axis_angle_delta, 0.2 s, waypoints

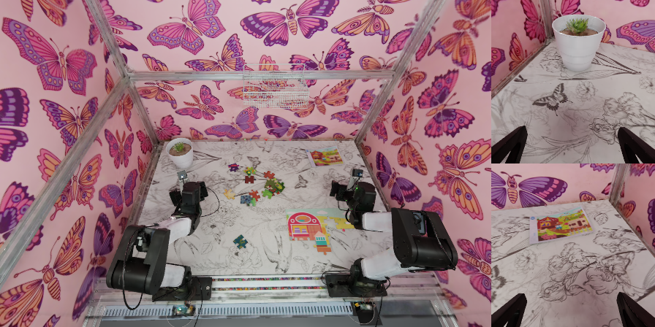R 379 -357 95, 90 -13 -42, -16 -99 -3, 92. L 363 325 114, 85 33 -42, 36 -93 1, 92. Camera -137 90 879, 63 -1 -77, -2 -100 0

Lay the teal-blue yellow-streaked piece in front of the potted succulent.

left position: -3.2 -2.1 -0.9; rotation: -0.37 0.85 0.38 11.5; gripper: 9.0
